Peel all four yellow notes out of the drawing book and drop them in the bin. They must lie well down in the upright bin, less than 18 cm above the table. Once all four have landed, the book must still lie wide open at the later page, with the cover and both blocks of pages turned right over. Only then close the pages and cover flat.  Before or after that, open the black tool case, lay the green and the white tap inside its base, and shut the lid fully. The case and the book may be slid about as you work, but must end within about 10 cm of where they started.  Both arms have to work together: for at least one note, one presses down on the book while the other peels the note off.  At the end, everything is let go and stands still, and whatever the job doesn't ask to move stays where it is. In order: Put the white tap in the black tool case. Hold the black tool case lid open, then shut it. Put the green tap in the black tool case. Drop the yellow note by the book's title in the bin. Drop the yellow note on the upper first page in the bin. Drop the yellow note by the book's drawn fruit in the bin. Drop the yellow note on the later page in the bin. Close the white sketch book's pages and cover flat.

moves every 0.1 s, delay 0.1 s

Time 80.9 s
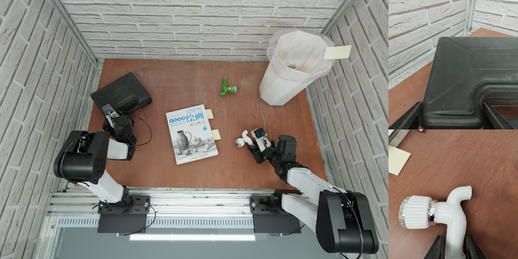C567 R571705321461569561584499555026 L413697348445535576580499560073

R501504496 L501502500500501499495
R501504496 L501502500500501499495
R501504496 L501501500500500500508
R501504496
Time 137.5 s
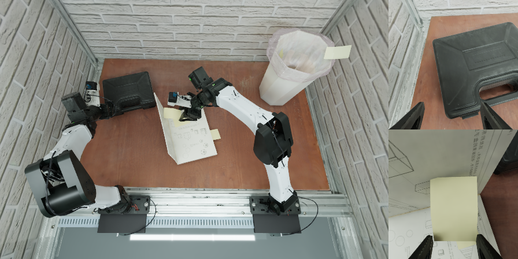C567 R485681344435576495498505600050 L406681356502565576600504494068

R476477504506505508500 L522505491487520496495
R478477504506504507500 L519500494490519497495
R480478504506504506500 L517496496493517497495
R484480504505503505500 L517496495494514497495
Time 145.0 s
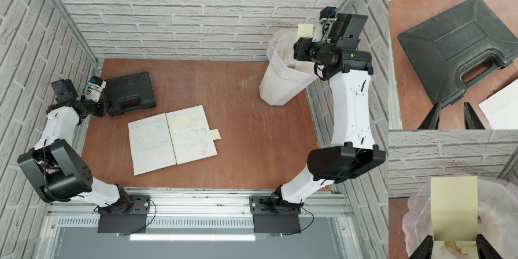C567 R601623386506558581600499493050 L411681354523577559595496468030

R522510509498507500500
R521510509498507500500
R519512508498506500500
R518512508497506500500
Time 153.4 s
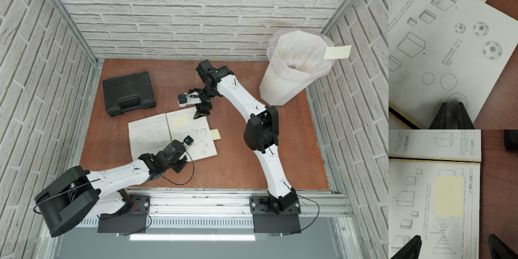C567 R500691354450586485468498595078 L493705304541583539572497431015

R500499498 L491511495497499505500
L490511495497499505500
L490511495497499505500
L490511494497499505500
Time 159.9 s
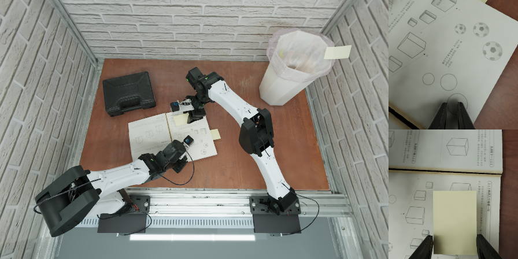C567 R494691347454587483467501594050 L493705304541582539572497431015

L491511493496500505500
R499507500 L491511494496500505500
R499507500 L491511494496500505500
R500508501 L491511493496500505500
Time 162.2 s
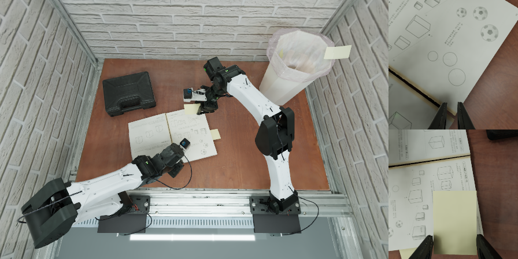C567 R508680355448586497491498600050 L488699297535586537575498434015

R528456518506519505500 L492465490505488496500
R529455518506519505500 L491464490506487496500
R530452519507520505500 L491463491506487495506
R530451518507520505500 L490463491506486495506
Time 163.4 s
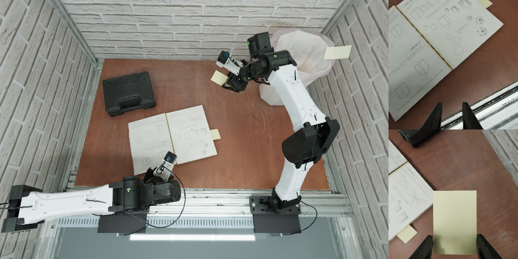C567 R537655372451580533546492588050 L480680280527581552588501453027

R535444514510521505500 L483469494506485495500
R536445514510521505500 L484474498505486496500
R537447512509521505500 L487480503505489496500
R538448512509521505500 L491483505504492496500
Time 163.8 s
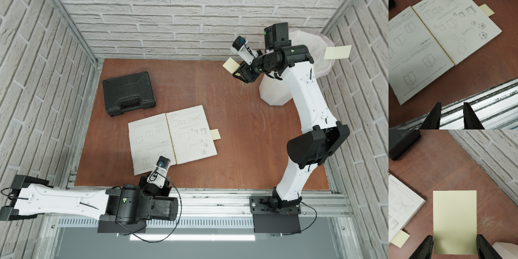C567 R549644379457577548566490575050 L477674275523579557593499463029

R539449510509522505500 L495485505504495496500
R540451510509522504500 L498485505503497496500
R541453508508523504500 L500485504503498496500
R542454508509523504500 L501485504503499496500
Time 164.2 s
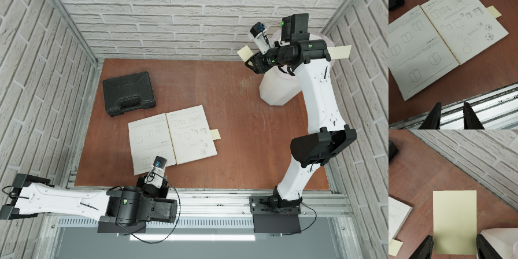C567 R561635384466573560580490559050 L476673276521579558594499467029

R544460508508523504500 L501488504503499497500
R546466508507523504500 L499493502
R547469507508524504500 L499497501
R548474507508524504500
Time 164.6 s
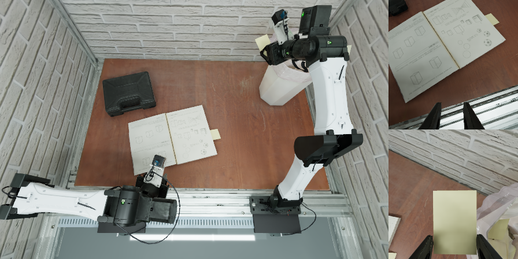C567 R575628387478569569592491539050 L476670277522577560595499468029

R548480505508524504500
R549479504510524504500
R550477502512525504500
R547471501514523503500
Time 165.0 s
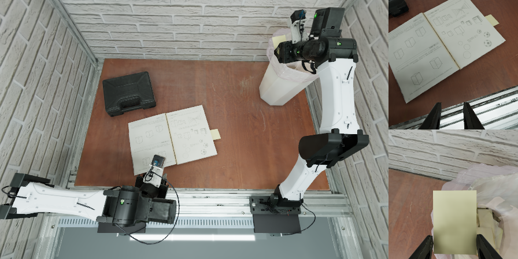C567 R590632388492570571599495516050 L476670277522576561595498468029

R535467501514518502500
R529466502514515501500
R525468501513513500500
R524472499512512500500
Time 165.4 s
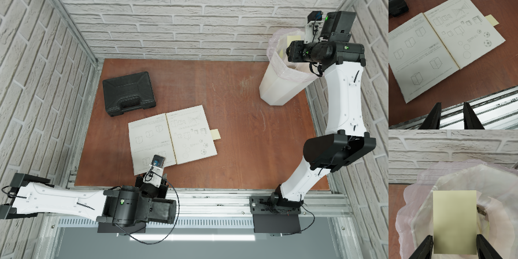C567 R599632389501567574600497501050 L476670277522576561595498468029

R524472499511512500500
R521470498511510500500
R517469499511509499500
R514470499511508499500
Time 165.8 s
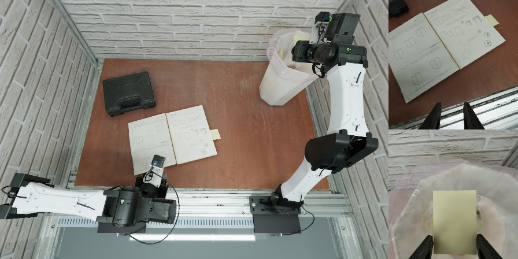C567 R605632389507566574600499492050 L476670277522576561595498468029

R514472498510507499500
R514473498510507499500
R515472497510507498500
R511472497510506498514
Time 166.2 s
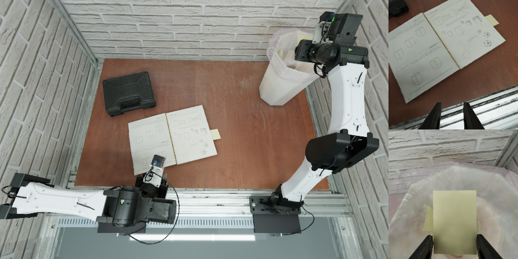C567 R608632389510566575599500487050 L476670277522576561595498468029

R508471497509504498512
R506470497509503498508
R505469497509503498500
R505469497509503498500
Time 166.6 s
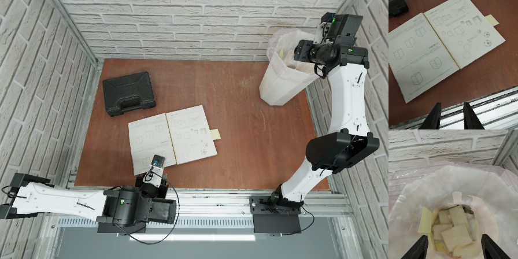C567 R609633389511566574599500485062 L476670277522576561595498468029

R505469497509502498500
R504470497509502498517
R503475498508501498517
R501484500505501498509
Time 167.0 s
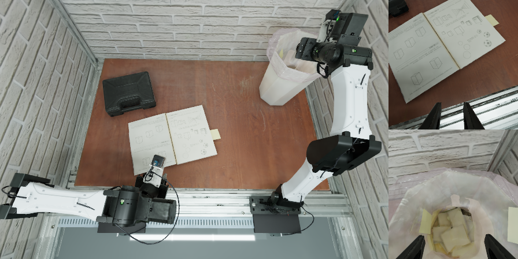C567 R610626388514561578599499483078 L476670277522576561595498468029

R500496502
R500505503
R499508502
R499508502
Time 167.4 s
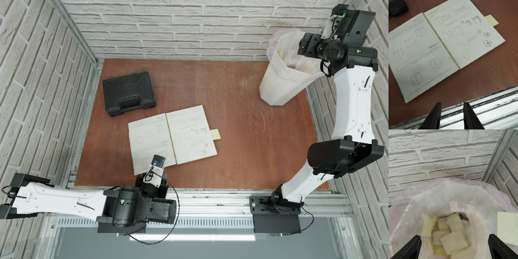C567 R610623388515558580598499483078 L476670277522576561595498468029

R499508502
R500508502
R500507502
R500507502
R500507502
R500505501
R500502500
hold
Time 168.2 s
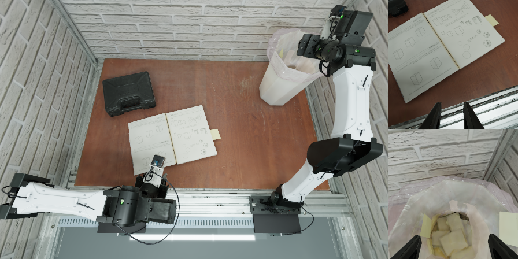C567 R611625389515559579598499483078 L476670277522576561595498468029

hold
R499501499
R499502499
hold
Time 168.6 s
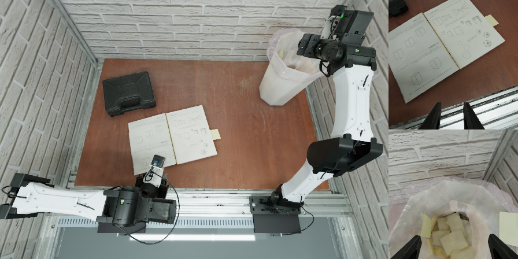C567 R611625389515559579598499483078 L476670277522576561595498468029

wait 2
R488503491498492498500
R475504483496484496500
R465505475494478494500
R458497469496473493500
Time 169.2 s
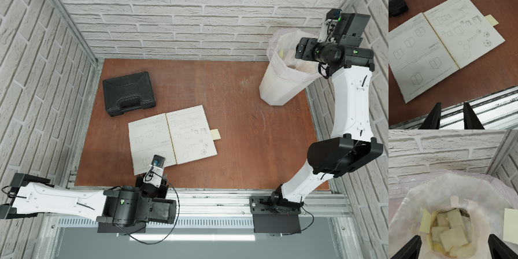C567 R609629387512563577599496488078 L476670277522576561595498468029

R453490467497471493500
R452491466497470493500
R453495468496470493500
R454502467494470493500
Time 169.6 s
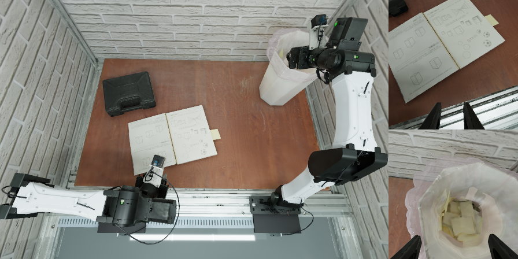C567 R596627379495566575598488517078 L476670277522576561595498468029

R455506467493470493500
R455506465492470493500
R455507463493469493500
R455506462493469493500
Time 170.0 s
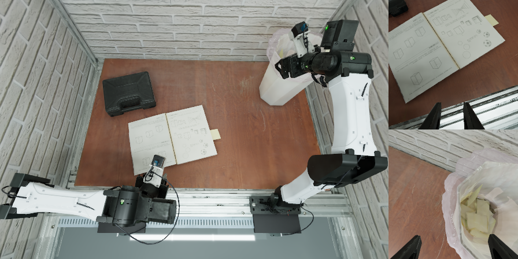C567 R585630373483572567590484540078 L476670277522576561595498468029

R457506462494470493500
R457508462494470494500
R459512463494470494500
R460516462494471495500
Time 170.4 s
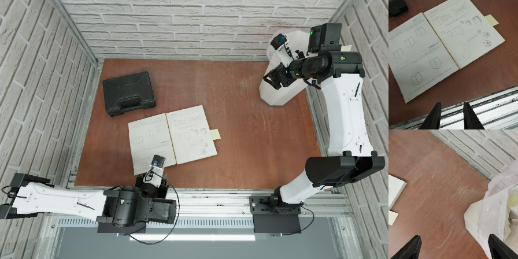C567 R571635364471579553572481567078 L476670277522576561595498468029

R462521463493471495500
R463524463493472495500
R466525466494473495500
R468528467494474496500
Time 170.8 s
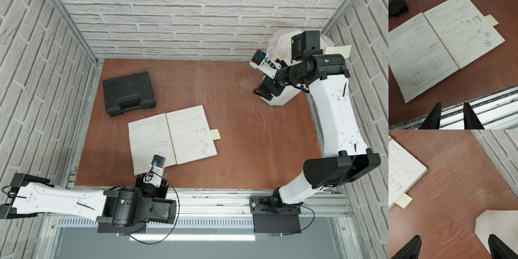C567 R562643357465585541553482583078 L476670277522576561595498468029

R470529469495475496500
R472529470495476497500
R473530473496477497500
R474531476496478498500
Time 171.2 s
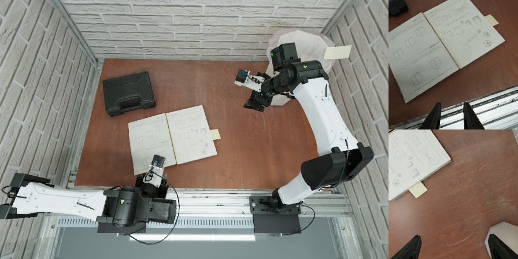C567 R553655349464590524529487595078 L476670277522576561595498468029

R476533479497479498500
R477536481496480498500
R478540482495480498500
R478543483495481498500
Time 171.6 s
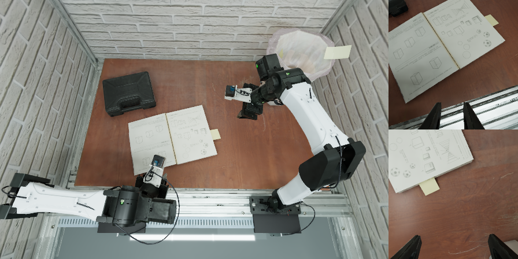C567 R546666343464592514510489599078 L476670277522576561595498468029

R479545482494481497500
R479544481494481497500
R481540483495482497500
R484537483495484497500
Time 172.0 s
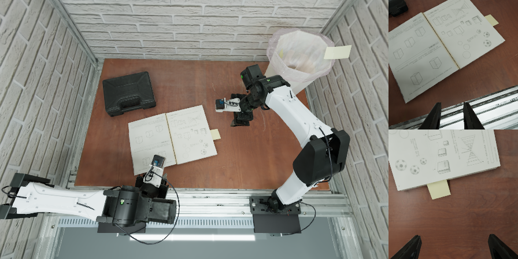C567 R541677340466594504494493600078 L476670277522576561595498468029

R488531485496487498500
R492521487497491499500
R494518488496492499500
R495517487496493498500
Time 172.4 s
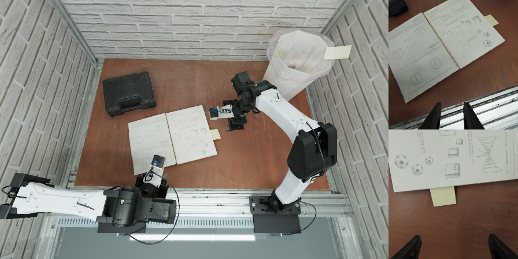C567 R537685338467595500482494598078 L476670277522576561595498468029

R495518486495493498500
R495517485495493498500
R496516485495494498500
R497516485495494498500
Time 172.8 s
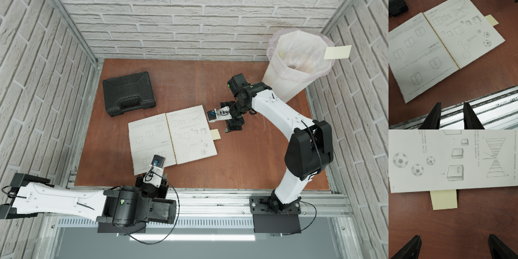C567 R535689338469595498477495597078 L476670277522576561595498468029

R497516485495495498500
R497516485494495498500
R498513486495496499500
R500510486495496499500
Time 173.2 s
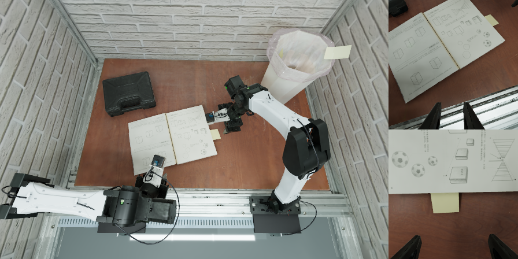C567 R534692337470595496474496596078 L476670277522576561595498468029

R501507487495497499500
R501506487495498499500
R501506487495498499500
R501506487495498499500
